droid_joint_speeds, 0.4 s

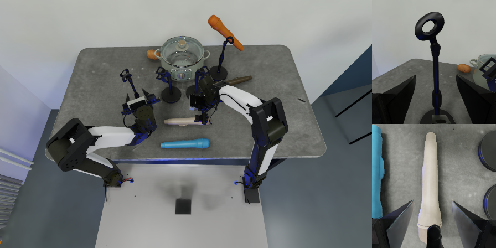R joints 31 103 74 -45 -20 -58, 304 -57 76, 2 42 -91, 100 0 2, 59. L joints -45 82 27 55 -70 0, 331 209 211, 90 43 -4, 43 -90 -1, 63. Camera -175 -23 888, 47 1 -88, 1 -100 -1

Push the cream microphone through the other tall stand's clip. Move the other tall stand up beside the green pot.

[0.01, 0.02, 0.02, -0.03, 0.01, 0.00, 0.32, 0.00, 0.00, 0.00, 0.00, 0.00, 0.00, 0.27]
